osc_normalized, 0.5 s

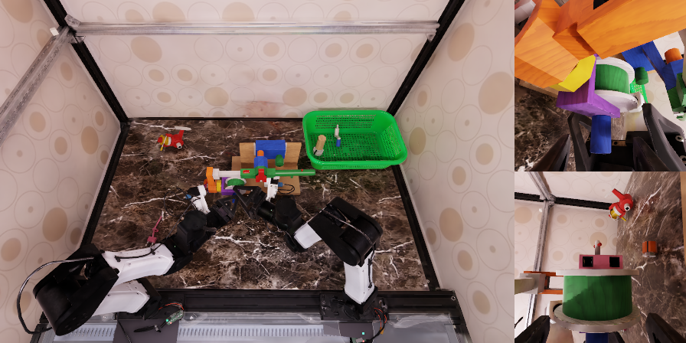R 317 44 122, 55 83 -4, 5 -8 -100, 80. L 287 70 128, 80 -54 -26, -4 -49 87, 52. Camera -89 -15 912, 53 0 -85, 0 -100 0

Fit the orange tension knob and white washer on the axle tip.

[-0.078, -0.031, -0.038, -0.018, 0.030, 0.031, -0.74, 0.006, 0.059, 0.119, -0.056, -0.078, 0.064, -0.15]
